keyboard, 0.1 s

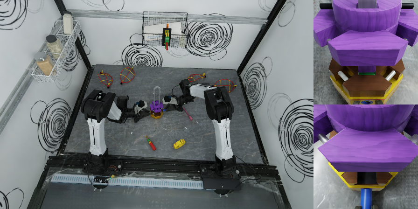R 76 903 558, -74 65 -17, -23 -1 97, 11. L -43 904 530, 92 34 21, 23 0 -97, 16. Camera 930, 1 84 55, 100 -1 0

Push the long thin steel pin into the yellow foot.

R> d2 w1 z16 L> x1
